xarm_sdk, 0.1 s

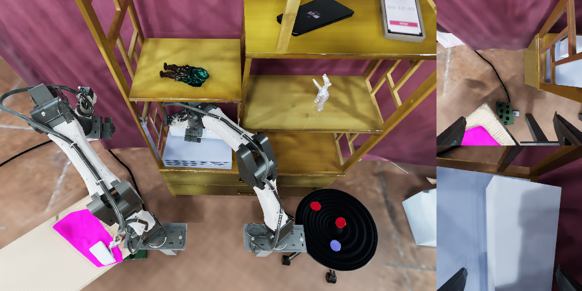R 410 108 120, 36 27 -90, 93 -6 35, 91. L 275 381 311, 49 -1 -87, -1 -100 0, 92. Camera -163 -16 983, 49 1 -87, 2 -100 -1
right.set_servo_cartesian([409.6, 107.6, 120.4, 158.5, -15.6, 92.6])
right.set_gripper_position(840)
left.set_servo_cartesian([274.7, 380.6, 311.4, 179.9, -29.6, -0.4])
left.set_gripper_position(850)

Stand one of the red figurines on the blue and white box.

right.set_servo_cartesian([411.8, 109.3, 140.6, 158.2, -16.1, 92.2])
right.set_gripper_position(844)
left.set_servo_cartesian([274.7, 380.6, 311.4, 179.9, -29.6, -0.5])
